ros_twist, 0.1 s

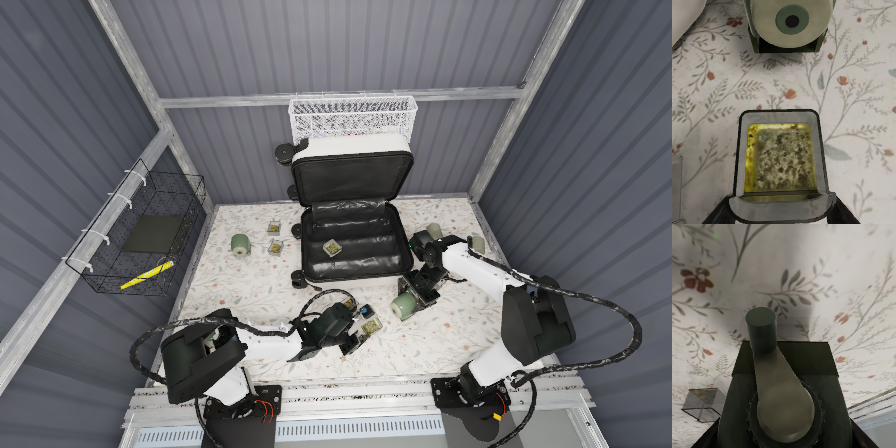R 227 -168 81, -16 32 -94, -88 -47 -1, 62. L 164 -25 43, 30 -68 -67, -91 -42 2, 54. Camera -124 49 873, 65 -1 -76, -4 -100 -2

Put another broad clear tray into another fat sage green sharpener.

right_twist: {linear: {x: 0.000, y: 0.000, z: 0.000}, angular: {x: 0.00, y: 0.00, z: 0.00}}
right_gripper: {position: 0.051}
left_twist: {linear: {x: 0.007, y: -0.021, z: -0.020}, angular: {x: 0.00, y: -0.03, z: -0.04}}
left_gripper: {position: 0.043}
